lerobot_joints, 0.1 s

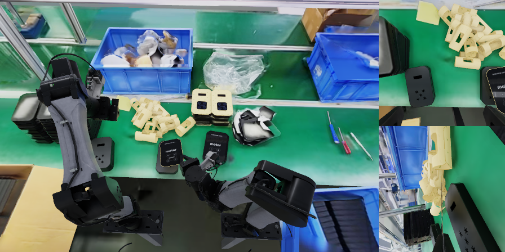R joints 63 83 13 48 32 101, 223 42 75, 82 45 -34, -29 -19 -94, 1. L joints 24 79 95 -81 11 21, 279 302 278, 45 0 -89, 1 -100 0, 92. Camera -137 -2 846, 55 3 -83, 4 -100 -1
{"right_j1.pos": 63.1, "right_j2.pos": 83.3, "right_j3.pos": 13.0, "right_j4.pos": 47.7, "right_j5.pos": 32.3, "right_j6.pos": 101.1, "right_grip.pos": 1, "left_j1.pos": 23.7, "left_j2.pos": 78.9, "left_j3.pos": 95.2, "left_j4.pos": -80.7, "left_j5.pos": 11.0, "left_j6.pos": 21.0, "left_grip.pos": 100}

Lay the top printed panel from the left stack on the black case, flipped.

{"right_j1.pos": 63.6, "right_j2.pos": 84.8, "right_j3.pos": 13.2, "right_j4.pos": 49.3, "right_j5.pos": 32.0, "right_j6.pos": 101.6, "right_grip.pos": 0, "left_j1.pos": 23.7, "left_j2.pos": 78.9, "left_j3.pos": 95.2, "left_j4.pos": -80.7, "left_j5.pos": 11.0, "left_j6.pos": 21.0, "left_grip.pos": 100}
